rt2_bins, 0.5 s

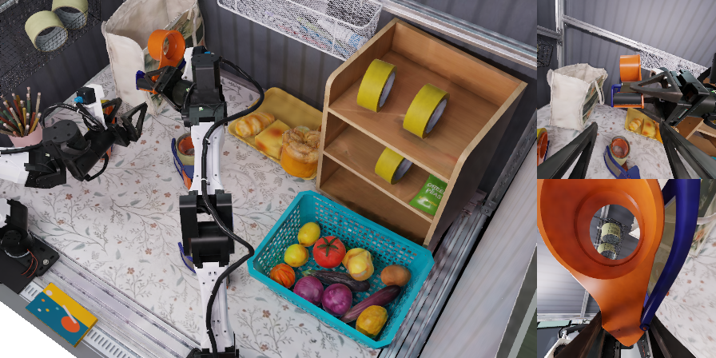R 403 151 307, 8 97 -25, 34 -26 -90, 46. L 323 161 296, 100 5 6, 3 -95 30, 77. Camera -249 -593 1248, 49 33 -81, 55 -83 -1

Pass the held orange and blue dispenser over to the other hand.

0 128 128 128 128 128 128 249 160 128 128 125 126 121 40
